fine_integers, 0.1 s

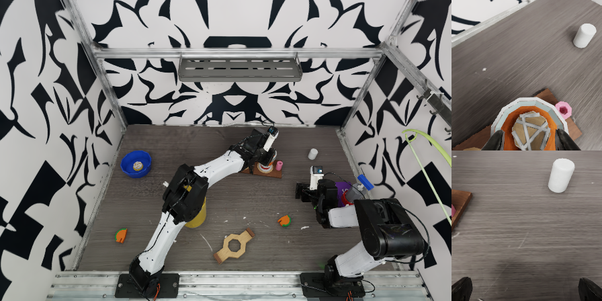R 364 -303 42, 85 -5 -52, -3 -100 5, 91. L 470 -131 125, 58 -53 -62, -67 -74 0, 42. Camera -151 59 883, 64 -1 -77, -1 -100 1
36358,-30342,4219,26944,-28,15105,9060,47014,-13079,12455,23996,-9301,11595,4249

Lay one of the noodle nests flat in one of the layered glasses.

36362,-30345,4227,26942,-31,15108,9060,46699,-12798,12071,24273,-9414,11216,4388
